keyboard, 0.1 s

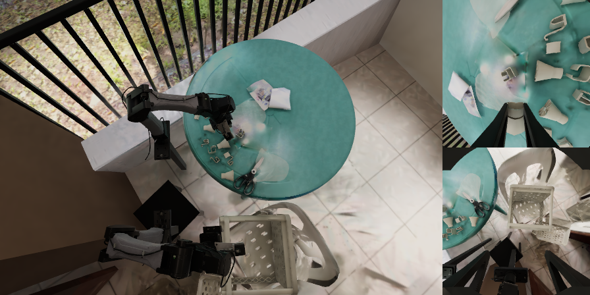R 3 866 -102, 44 90 6, 10 2 -99, 92. L 33 1065 412, 43 90 -8, -84 37 -41, 24. Camera 1180, 0 96 28, 100 0 0

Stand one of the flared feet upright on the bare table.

L> a5 w11 k1 q2 l1 x24
